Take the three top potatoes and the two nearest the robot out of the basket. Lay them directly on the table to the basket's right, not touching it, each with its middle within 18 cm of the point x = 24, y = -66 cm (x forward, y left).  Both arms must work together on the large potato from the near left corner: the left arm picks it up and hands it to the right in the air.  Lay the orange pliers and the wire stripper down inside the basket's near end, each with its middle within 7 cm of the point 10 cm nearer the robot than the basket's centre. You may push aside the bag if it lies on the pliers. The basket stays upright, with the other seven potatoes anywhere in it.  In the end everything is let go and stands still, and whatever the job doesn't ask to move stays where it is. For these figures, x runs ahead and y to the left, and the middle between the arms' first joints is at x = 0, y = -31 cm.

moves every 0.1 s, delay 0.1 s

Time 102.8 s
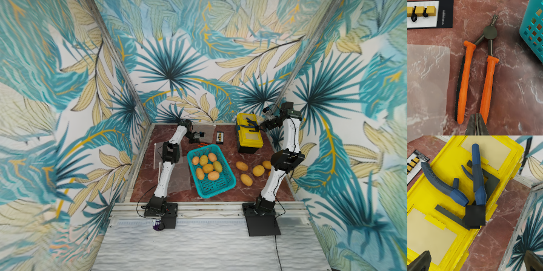C552 R614660399486584552589488545093 L496714397566575492485503401000

L506499494498501498500
L504499497
L502499499
L500494503
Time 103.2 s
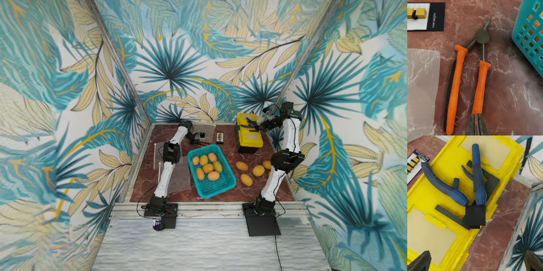C552 R614660399486584552589488545093 L498716394567573488483499401000

L500492504
L500493503
L500493503
L499492502
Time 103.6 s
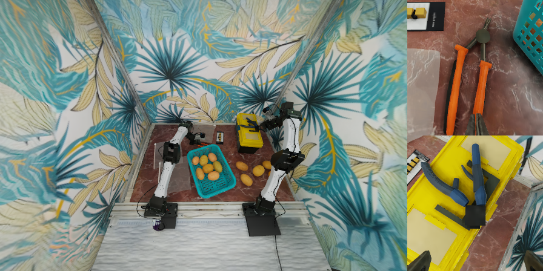C552 R614660399486584552589488545093 L498717395567573488483499401000

L499491502
L499492502
L499495502
hold
